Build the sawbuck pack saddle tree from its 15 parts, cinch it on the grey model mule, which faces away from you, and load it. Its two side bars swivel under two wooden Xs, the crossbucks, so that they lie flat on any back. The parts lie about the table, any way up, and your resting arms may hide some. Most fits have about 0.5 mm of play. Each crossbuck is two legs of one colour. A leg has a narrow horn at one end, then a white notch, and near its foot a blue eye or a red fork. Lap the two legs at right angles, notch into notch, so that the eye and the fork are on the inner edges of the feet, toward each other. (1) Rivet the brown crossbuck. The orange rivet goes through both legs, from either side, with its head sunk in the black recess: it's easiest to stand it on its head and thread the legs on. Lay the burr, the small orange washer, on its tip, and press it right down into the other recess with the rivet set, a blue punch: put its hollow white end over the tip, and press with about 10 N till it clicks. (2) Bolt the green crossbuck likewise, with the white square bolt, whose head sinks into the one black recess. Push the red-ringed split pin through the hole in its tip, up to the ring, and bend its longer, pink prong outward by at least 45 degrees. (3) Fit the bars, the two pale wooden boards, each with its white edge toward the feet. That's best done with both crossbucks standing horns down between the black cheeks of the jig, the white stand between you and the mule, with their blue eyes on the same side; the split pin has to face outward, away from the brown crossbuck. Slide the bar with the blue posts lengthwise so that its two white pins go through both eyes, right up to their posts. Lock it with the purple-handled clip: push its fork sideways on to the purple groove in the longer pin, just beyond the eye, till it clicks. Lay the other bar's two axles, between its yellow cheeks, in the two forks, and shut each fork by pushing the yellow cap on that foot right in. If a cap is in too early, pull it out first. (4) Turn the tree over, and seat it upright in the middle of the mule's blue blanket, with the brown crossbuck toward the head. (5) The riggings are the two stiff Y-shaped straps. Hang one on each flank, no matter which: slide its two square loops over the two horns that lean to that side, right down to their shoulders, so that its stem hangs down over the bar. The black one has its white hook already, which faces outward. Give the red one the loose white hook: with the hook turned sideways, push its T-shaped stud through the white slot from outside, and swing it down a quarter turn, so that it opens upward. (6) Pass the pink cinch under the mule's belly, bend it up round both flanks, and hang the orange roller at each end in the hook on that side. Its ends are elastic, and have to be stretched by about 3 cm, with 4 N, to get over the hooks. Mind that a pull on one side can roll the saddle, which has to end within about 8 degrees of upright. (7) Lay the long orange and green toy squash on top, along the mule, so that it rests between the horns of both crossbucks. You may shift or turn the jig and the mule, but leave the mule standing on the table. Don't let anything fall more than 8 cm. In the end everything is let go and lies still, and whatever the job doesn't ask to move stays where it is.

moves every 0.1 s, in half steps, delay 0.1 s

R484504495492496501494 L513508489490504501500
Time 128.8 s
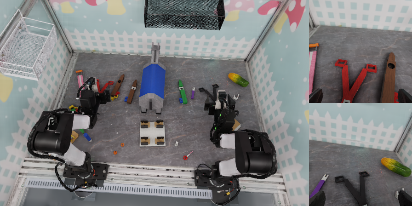C560 R586702377512515598598482491093 L432710394499535594600499501094

R467508488486490503494 L529516478478510503500
R436510466470480504465 L552528442456520507478
R408516448456472505468 L574528413439530510478
R391534425438464504460 L576528379427536515470
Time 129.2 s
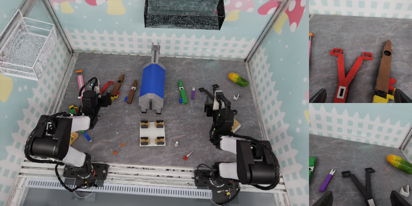C560 R580701374505521598598482498065 L437713389503547588600500496078

R386562409422462501475 L564538349417536520481
R388594391401460493486 L538546319411536524472
R390610379391458487500 L519546300410534528481
R406598360390460477500 L506532295416536530484
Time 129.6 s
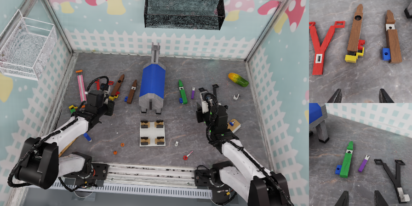C560 R560701364484547587595485526032 L448714370514573567597503477041

R421584341392460471500 L506522293422540531494
R438562328393462463500 L510514295428554535500
R454544325397462455500 L516510296430564537500
R465532336404466448500 L507506303437572540500
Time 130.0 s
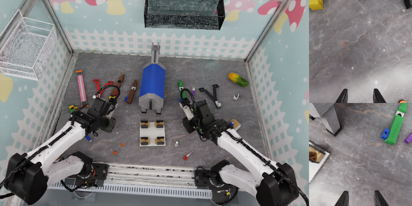C560 R542709345476583550583491555032 L453716343514592535588505453031

R474526347410468444500 L493502312443574542500
R492536378429476451500 L476512349454558537500
R508542405445486458500 L466522386466542532500
R524542432464494472500 L467528432477522522500
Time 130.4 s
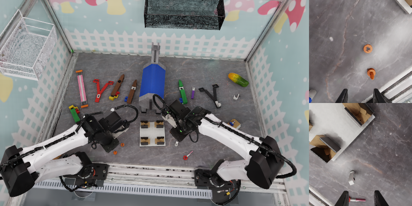C560 R533712328491599512569497573032 L457717318506599508562502422031

R521534454477500484500 L469536460483510517500
R518518471485502491500 L472528474489502513500
R518516473487502491500 L481516481491502509500
R516514475487502493500 L487506487492502507500
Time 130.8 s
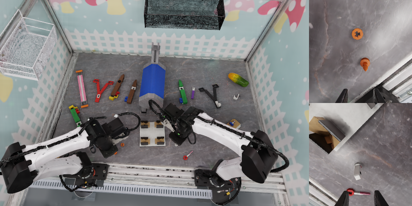C560 R534716324497600505567498574032 L455721313501600503557502418031

R516514475487502493500 L487502489494500506500
R516514475487502493500 L487502487494502506500
R516514475487502493500 L487502487494502506500
R515510479489502493500 L485502487494500506500
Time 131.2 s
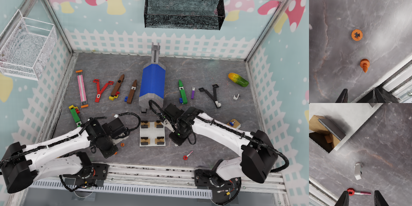C560 R534716324498600504567499574032 L455721313501600503557502418031

R511506483492500495500 L487502489494500506500
R507502489496500496500 L489502491496500504500
R506502494 L494502494
R504500496 L496502496
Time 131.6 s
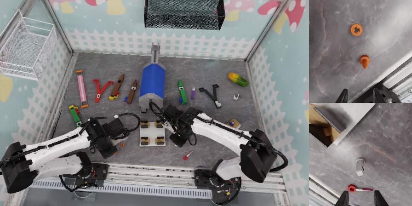C560 R535717322500600500568500573032 L454722312499600501557501418031

hold
hold
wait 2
L512510503500504500500
L525520508500506498500
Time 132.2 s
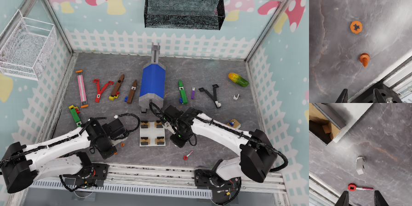C560 R536718321501600499568500574032 L453722312498600500557501418031

L531530510500508498495
L531534512502506496495
L527530512504506494500
L527524514505504492500
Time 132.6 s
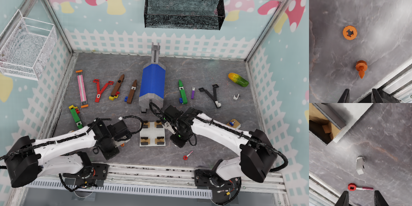C560 R536718321501600499568500574032 L456727312496600498555501416027

L525518514506504494500
L521520511504502496500
L515518509504502496500
L511520509
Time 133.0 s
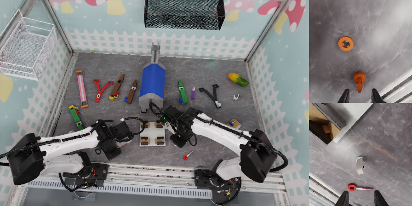C560 R536718321501600499568500574032 L457730312497600499554501416027

L511516509
L511512509
L511506509
L511502507
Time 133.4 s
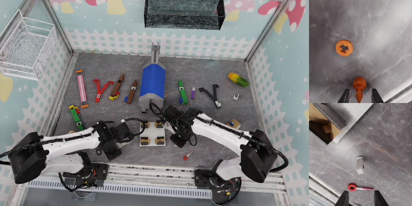C560 R536717321500600499568500574032 L457732312498600499554501416027

L509502507
L506502506
L506502506
L506500506
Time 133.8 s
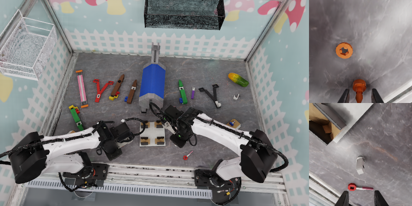C560 R536717321500600499568500574032 L458732313498600500554501416027

L504500504
hold
hold
hold
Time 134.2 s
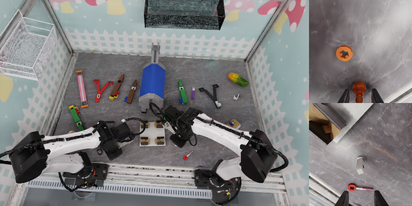C560 R536717321500600499568500574032 L459732313499600500553501415027

L500498500500500500474
L500500500500500500474
L500500500500500500491
L500500500500500500494
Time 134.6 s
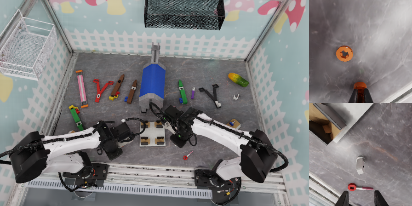C560 R536717321500600499568500574032 L459732313499600500553501415007

L500500500500500500494
L500500500500500500494
R496504502500490500500
R494508504500480500500
R490518507500460500500
R489526509500444498500
R489538509500438498500
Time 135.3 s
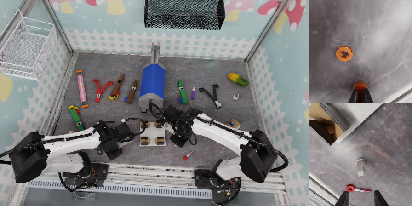C560 R535718322499600500560500580032 L459732313499600500553501415007

R488544507500438496500
R492550507500454498500
R492556507500470498500
R496550506500482498500
